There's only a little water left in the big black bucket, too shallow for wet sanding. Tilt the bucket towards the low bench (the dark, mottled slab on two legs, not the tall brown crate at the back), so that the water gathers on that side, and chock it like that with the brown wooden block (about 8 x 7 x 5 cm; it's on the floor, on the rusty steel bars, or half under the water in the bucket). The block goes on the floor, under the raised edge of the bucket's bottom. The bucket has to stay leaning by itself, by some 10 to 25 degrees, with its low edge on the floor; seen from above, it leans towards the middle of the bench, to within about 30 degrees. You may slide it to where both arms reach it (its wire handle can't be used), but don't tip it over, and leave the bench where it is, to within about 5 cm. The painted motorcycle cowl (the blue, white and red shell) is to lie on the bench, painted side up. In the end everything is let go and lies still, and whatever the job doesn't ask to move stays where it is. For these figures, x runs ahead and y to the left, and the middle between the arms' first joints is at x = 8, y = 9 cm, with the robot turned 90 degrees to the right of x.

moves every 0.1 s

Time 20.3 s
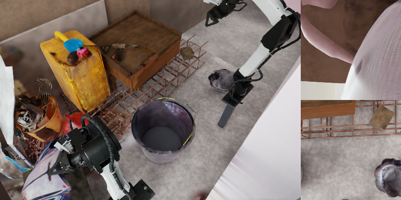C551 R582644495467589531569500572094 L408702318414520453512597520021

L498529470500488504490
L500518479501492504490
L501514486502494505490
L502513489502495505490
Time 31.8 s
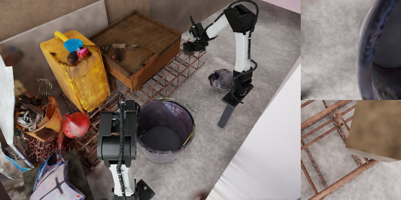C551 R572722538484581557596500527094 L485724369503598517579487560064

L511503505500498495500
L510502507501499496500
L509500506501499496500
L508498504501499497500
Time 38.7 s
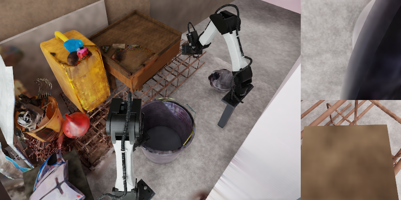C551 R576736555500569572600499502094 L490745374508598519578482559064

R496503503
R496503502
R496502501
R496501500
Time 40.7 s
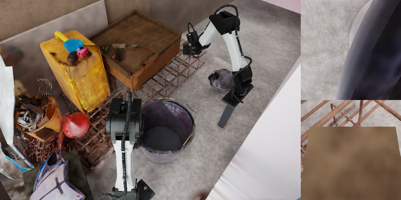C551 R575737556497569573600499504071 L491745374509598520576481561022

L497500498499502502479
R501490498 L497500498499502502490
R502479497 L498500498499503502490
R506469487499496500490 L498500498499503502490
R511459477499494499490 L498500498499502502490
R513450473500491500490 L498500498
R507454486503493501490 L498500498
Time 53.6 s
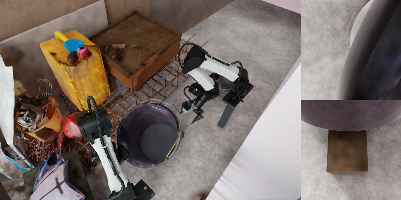C551 R559766427446574460440499580093 L475753362538583541566445551022

R511501501501499494500 L509490507496501507490
R510502501501499495500 L510489508495501507490
R508500501501499496500 L509490507495500508490
R507499501500499497500 L507492505496500506490
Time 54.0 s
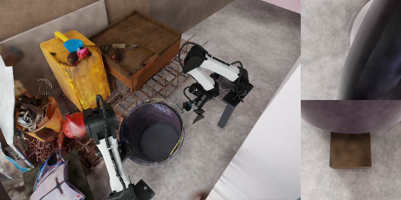C551 R561766427449576460439500579093 L478751364533587538569451553022

R505498501 L507493504496501505490
R502498501 L506494505496501504490
L506494505496501504490
L506494505496501504490
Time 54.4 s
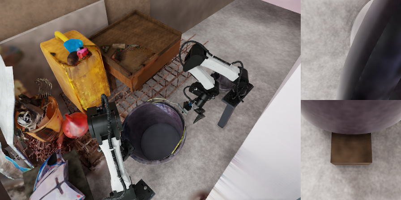C551 R562766428450577461439501579093 L479750365530589536571454554022

L507494504497501504490
L506495504497501504490
L506495503497501504490
L504496503498501503490
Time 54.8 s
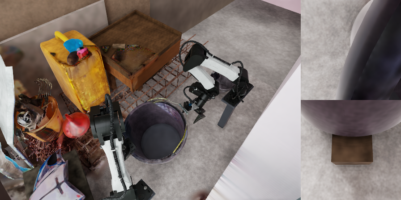C551 R562766428451578461439501579093 L481749366528590534572457555022

L503497502498501502490
L502497502
L502497502
L503497501
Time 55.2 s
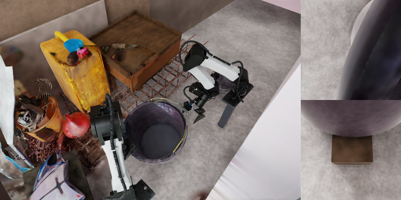C551 R562766428451577460439501579093 L480749366527590533572458555022

L502497501
L502497501
L502497501
L502497500499500502534
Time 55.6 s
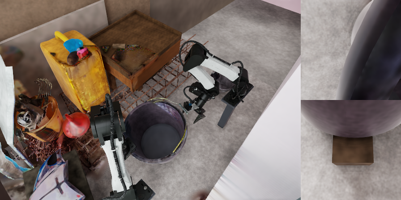C551 R562766428451577460439502579093 L480750366527591533572459556025

L502497500499500502534
L503496501500501501527
L505493508504502499500
L505491511505502498500
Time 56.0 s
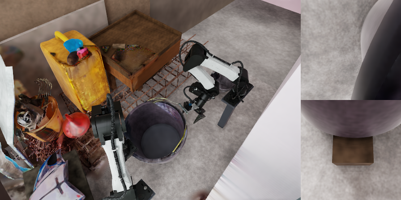C551 R562766428451577460439502579093 L480751363523593528573464559055

L504491512506502498500
L503493510505502498500
L501488505504501498500
L499482500503501498500
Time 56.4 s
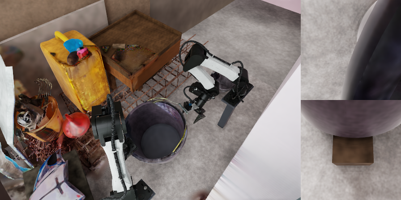C551 R562766428451577460439502579093 L480748365523592531573462557055

L494465493502501498500
L492455484
L491449478498502498500
L494449473496503497500
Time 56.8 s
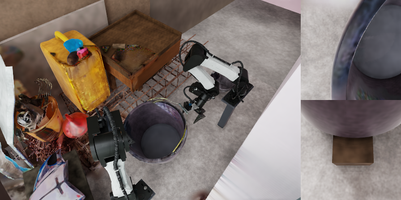C551 R562766428451577460439502579093 L476731366521590538573459555055

L499460472493504496500
L501468476492504496500
L502482484493504496500
L502491491496503497500
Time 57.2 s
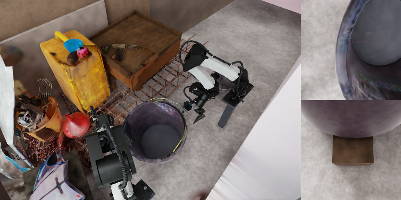C551 R562766428451577460439502579093 L475721360523591534573461556055

L502497495497502497500
L501497499499502498500
L499497502
L499496504
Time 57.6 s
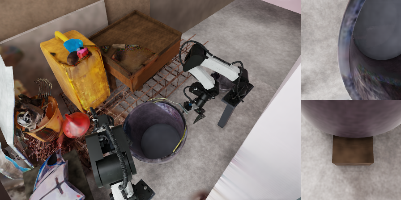C551 R562766428451577460439502579093 L476722358524592531573462557055

L498496504
L499497504
hold
hold
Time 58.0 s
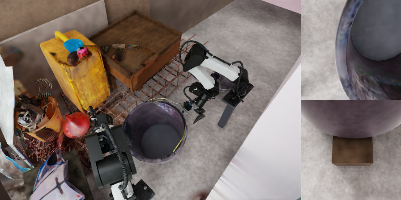C551 R562766428450577460439501579093 L475720359525591532573460556055

hold
hold
hold
hold
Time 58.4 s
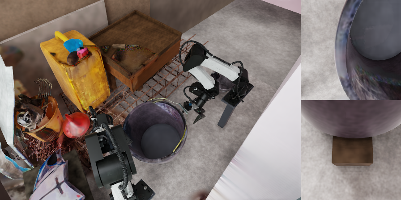C551 R562766428450577460439501579093 L475720359525591532573460555055

hold
hold
hold
hold
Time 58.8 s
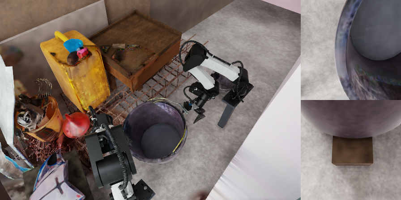C551 R562766428450577460439501579093 L475720359525591532573460555055

hold
hold
hold
hold
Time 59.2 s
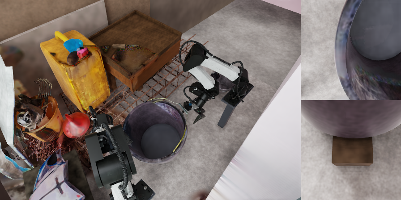C551 R562766428450577460439501579093 L475720359525591532573460555055

done
